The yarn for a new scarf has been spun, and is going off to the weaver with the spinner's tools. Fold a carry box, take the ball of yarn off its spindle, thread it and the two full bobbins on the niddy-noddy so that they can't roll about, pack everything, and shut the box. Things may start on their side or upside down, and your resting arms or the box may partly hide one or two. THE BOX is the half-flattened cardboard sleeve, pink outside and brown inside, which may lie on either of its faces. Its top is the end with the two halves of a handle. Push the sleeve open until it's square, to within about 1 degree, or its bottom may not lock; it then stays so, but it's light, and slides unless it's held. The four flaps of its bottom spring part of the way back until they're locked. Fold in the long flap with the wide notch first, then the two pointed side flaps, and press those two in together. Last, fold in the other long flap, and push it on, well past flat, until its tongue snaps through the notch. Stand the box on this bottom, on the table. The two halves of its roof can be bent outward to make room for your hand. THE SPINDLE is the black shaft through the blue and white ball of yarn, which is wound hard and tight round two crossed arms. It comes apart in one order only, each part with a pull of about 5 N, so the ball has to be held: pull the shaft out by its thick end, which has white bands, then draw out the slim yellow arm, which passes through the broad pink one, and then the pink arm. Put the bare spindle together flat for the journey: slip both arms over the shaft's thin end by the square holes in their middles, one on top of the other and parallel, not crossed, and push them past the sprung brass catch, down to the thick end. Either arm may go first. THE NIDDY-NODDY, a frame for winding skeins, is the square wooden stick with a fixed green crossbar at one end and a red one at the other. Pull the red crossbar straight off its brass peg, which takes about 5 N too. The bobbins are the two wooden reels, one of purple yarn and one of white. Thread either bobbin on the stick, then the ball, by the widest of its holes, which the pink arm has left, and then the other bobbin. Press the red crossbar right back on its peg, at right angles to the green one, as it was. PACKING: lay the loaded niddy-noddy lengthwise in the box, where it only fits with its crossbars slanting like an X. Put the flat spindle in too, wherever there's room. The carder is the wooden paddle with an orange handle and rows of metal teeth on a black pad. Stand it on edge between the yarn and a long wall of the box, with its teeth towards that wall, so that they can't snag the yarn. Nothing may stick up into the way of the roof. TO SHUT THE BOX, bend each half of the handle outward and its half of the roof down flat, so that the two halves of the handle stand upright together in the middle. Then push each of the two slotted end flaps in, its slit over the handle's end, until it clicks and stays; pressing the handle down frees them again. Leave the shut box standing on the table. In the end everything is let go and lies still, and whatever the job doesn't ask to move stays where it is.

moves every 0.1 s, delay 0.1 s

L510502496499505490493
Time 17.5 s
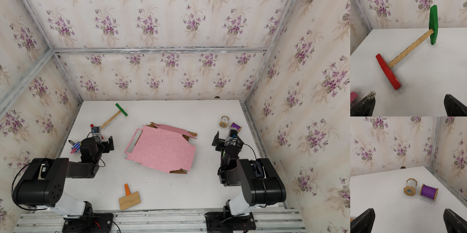C550 R574687380521511597598505479093 L409700383488539591599505511092

L521504492498511479493
L531504486496515470500
L535501483495517465500
L539497479493519462500
L541496476492519461500
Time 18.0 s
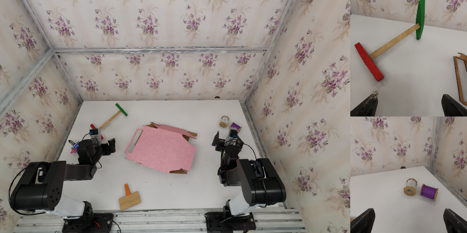C550 R574687380521511597598505479093 L417702379513543589597476498086

L542495471489520460500
L543493468488520460500
L540489465486520460500
L539487461485520460500
L537484458484521460500
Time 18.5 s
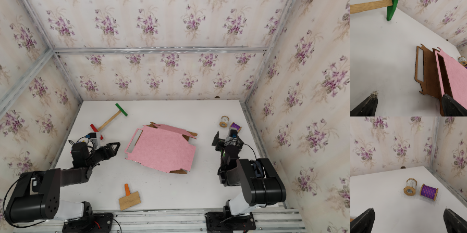C550 R574687380521511597598505479093 L429700369549540577574434487086

L536482456483521461500
L533478454481522461500
L530474452481523462500
L522480463486517472500
L515487474491512482500
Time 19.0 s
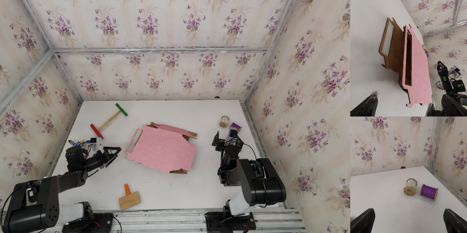C550 R574687380521511597598505479093 L439694355578525557536407491086

L510493485494508490500
L505494491497505494500
L503495494499503496500
L502495496500502497500
L501496497
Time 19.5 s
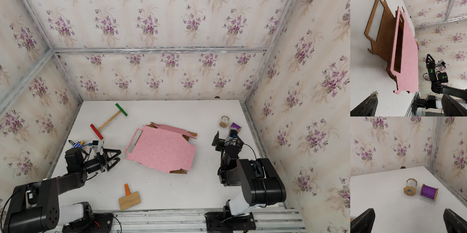C550 R574687380521511597598505479093 L441692352583521552527404495086

L501497498
hold
hold
hold
hold
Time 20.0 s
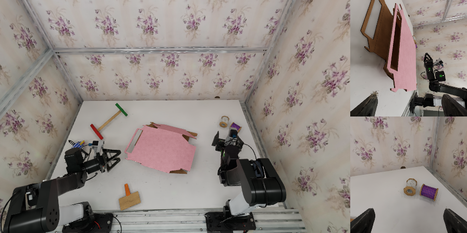C550 R574687380521511597598505479093 L441692351584520551526404495086

hold
L511505507502499502500
L522509513503499503500
L520510513502498502500
L517506519502496502500
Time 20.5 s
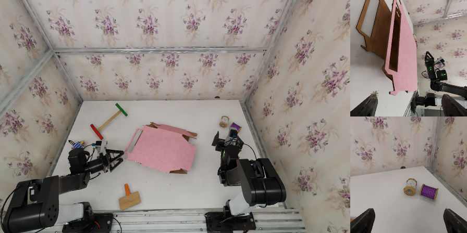C550 R574687380521511597598505479093 L447695351585521548527404494086

L514500523504494502500
L516500523504496502500
L510499520503496501500
L507497521504495501500
L507496520504495501500
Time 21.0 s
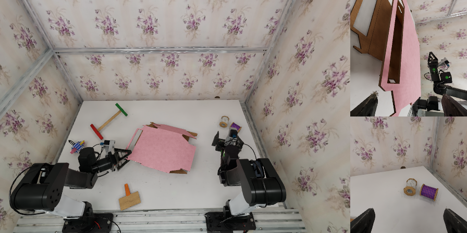C550 R574687380521511597598505479093 L452697355584521550528404494086

L509497518503496501500
L508497518503497501500
L507497517503497501500
L507498517503497501500
L507499515502497501500
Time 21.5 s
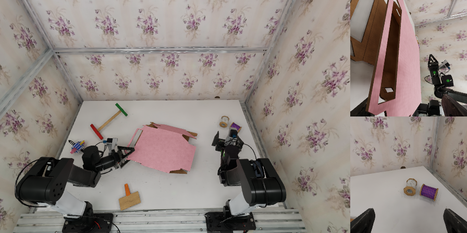C550 R574687380521511597598505479093 L455697358584521550528404493086

L506500514502497501500
L504499513502497501500
L502498511502497501500
L501498510502498501500
L501498510
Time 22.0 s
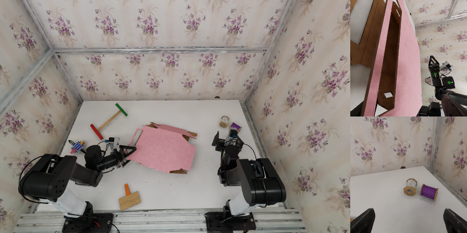C550 R574687380521511597598505479093 L457697359583521551528404494086

L502498509
L502498509
L501499507
L500500504
L500500502
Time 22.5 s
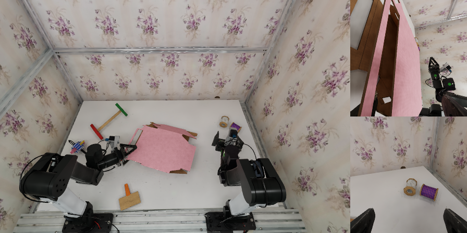C550 R574687380521511597598505479093 L457697361583521552529405493086

hold
hold
hold
hold
L500500500500500500460
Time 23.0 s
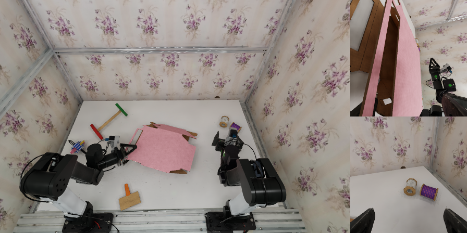C550 R574687380521511597598505479093 L457697362582521553529405493086

L500500500500500500460
L500500500500500500460
L500500500500500500460
L500500500500500500461
L500500500500500500481
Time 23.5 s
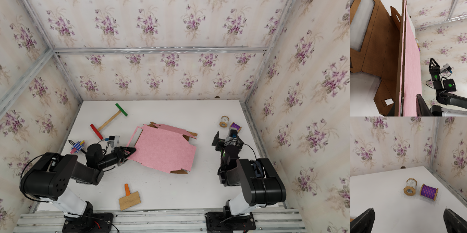C550 R574687380521511597598505479093 L457697362582521553529405493003

hold
hold
hold
R492501511492494496460 L498499506501509502497
R485502522483489491460 L496498512501518503497
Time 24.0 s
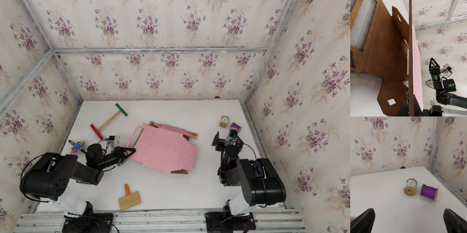C550 R574688380521513597598504479075 L457697362583521552530405492003

R478498526477483488460 L497499515501525503497
R473497523472479487460 L497504510499528502497
R472512516467476486460 L501509497496525501497
R472526512462475486475 L502511487494520499497
R473536510461473487492 L501510481494513498497
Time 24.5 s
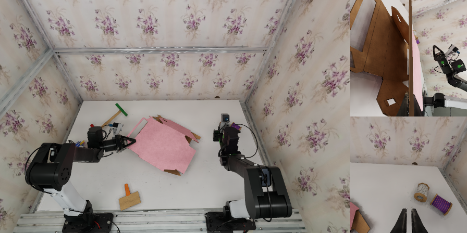C550 R565681393501534594599487503000 L456694373592523532531407479003

R473540510462473489500 L500508482494509498497
R473544508462471492500 L499504486496506497497
R473544506463470494500 L499501491497504497497
R473539502466469497500 L499500492497503497497
R473535497468469500500 L499500493497503497497
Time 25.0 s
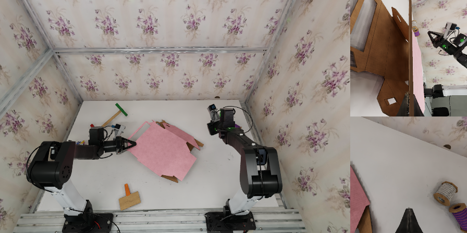C550 R555692403479570569590486541000 L457696370594524526530407480003

R473530490469469504500 L499500494497502498497
R474526487470470508500 L499500496498502498497
R475521484472472511500 L500500497
R475518482473473514500
R473516484474475516500
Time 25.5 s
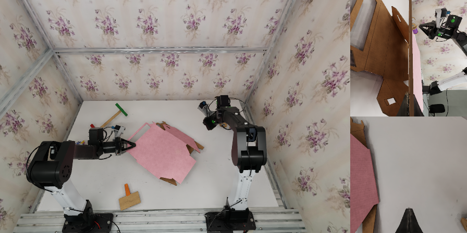C550 R547701407457583534571508570000 L456696368595522523527406481003

R472514487474476518500
R471515491475479519500
R470516493475481520500
R470519486476484521500
R469522479475485522500
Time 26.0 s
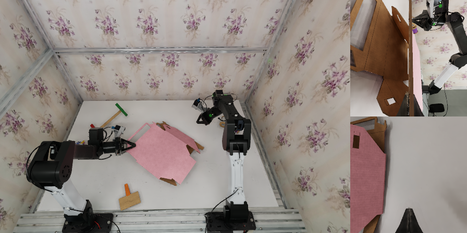C550 R538708415438578506549533581000 L457696368595522523527405481003

R476514471478490517500
R483503471483494512500
R488494468485496508500
R490487480491498506500
R492486485494498505500
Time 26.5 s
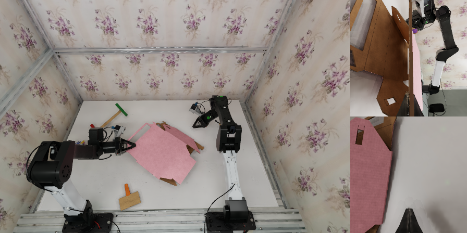C550 R535715411430570490538549578000 L457696368595522523527405481003

R492487488495499505500
R493488490496499504500
R495490494498499502500
R498492496
R500494498
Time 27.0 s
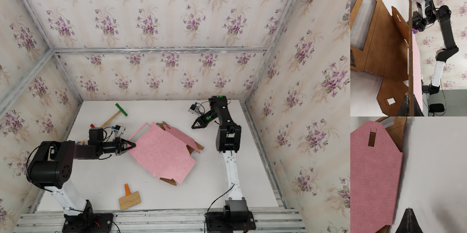C550 R532713409427567487535553577000 L457696368595522523527405481003

R501496498
R501497498
R501497498
R501497498
R501498498
R501499498
R501501498
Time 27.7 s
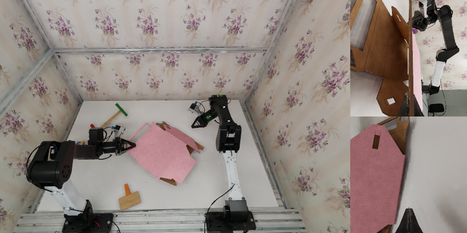C550 R532711409427567487535553577000 L457696368595522523527405482003

R501502498
R501502498
R501502497
R501503496497501500500
R501504496497501500500
R501503497
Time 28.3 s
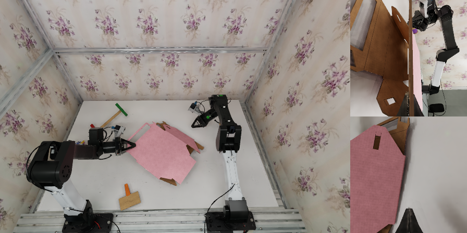C550 R532712408427567486535555576000 L457696368595522523527405482003

R501499502
R501497503
R500497503
R496502498
R492508493
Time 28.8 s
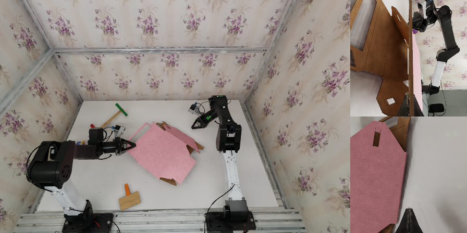C550 R532712406427566484535557574000 L457696368595522523527405481003

R489514493504500500500
R485517501509499500500
R483519504511499500500 L500499501
R484520505511500501500 L501499502
R490515509511500501500 L506492508
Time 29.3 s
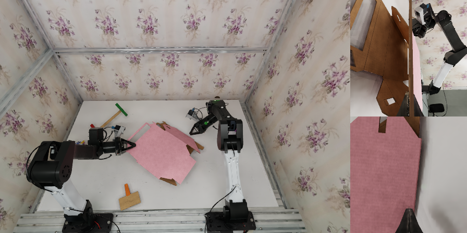C550 R528716396428566480536561571000 L456696368595522523527405481003

R494509515511501501500 L510486513
R496507517510500501500 L514481519
R496508513507500501500 L517480521
R496510510505499501500 L519482522
R496511508505499501500 L520485522
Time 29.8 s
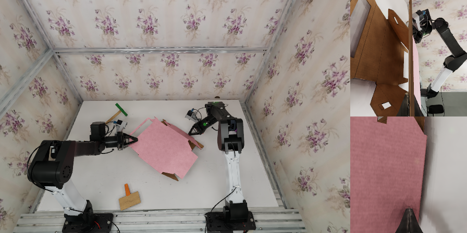C550 R528716399427567485536556574000 L460690375595522523527405482003

R495511506504499501500 L515491515
R496511503 L514493514
R496510499 L514495513
R496509497 L515495515
R497508495497499500500 L512497510
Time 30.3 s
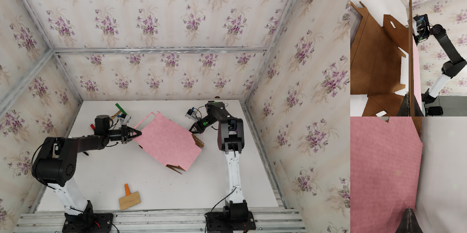C550 R528716402427568490536551578000 L465687381594522524527405483003

R497508494496499500500 L511498508
R497507494496499500500 L510499507
R499505495496500500500 L511498508
R501501497 L512498507
R503497499 L511498507
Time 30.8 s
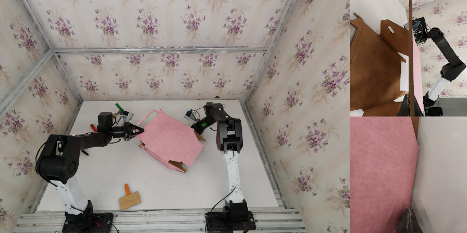C550 R526719400427567486535554577000 L467686384595523524527405483003

R503496501 L510498508
R503496502 L508499507
R502496503 L506500505
R502496503 L504500503
R502496503 L504500503
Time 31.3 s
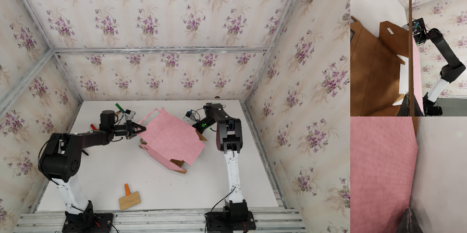C550 R526719400427567485535555576000 L469685386595522523527405483003

R502496503 L504500503
R502496503 L504500503
R502497503 L503500502
R501497503 L502500502
R501497502
R500497502
R500497502
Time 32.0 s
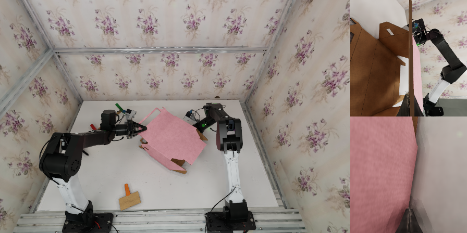C550 R526719400427567485535555576000 L470685387595523523527405482003

R500497502
R500497502
R500497502
R500497502
R500497502
R500497502
R500498501
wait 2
R508490510 L498507499498499500498
R515482519 L497513499496499500498
R520474525504501501500 L497519499494499500498
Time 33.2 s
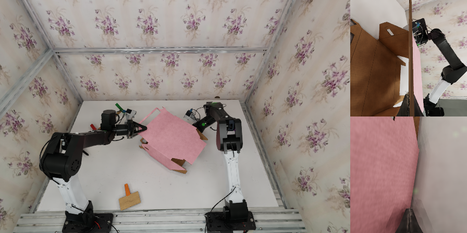C550 R526713404427567488535552578000 L470686387594523524528406481003

R523481517502501501500 L496523498491499499498
R520483499503502503500 L495526497490499500498
R513479491508504505500 L494529496489498500498
R511474484507510506500 L494528495490498501498
R512456493512516507500 L494527494490498502498
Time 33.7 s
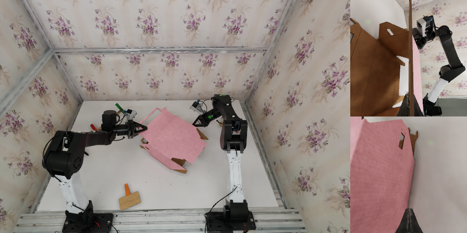C550 R533704403423564494538553576000 L470687388595520523524405483003

R515451502510523508500 L495527493491498503498
R518460503503527509500 L495527493491498503498
R519473498494530511500 L495527493491498503498
R519480493488532514500 L494527493491498503498
R517481486485532516500 L494527493491498503498
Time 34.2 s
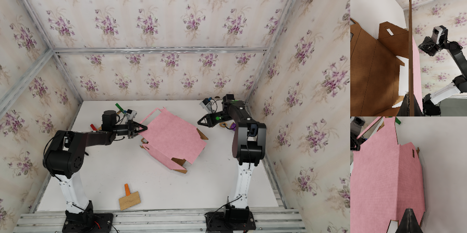C550 R539688396419556518554559560000 L470687388595520523524404483003

R517478483485532518500 L494527493491498503498
R515478481486531519500 L495527493491498503498
R514481478486529520500 L495527493491498503498
R512486474486527521500 L494527493491498503498
R511490471486526522500 L494527493491498503498
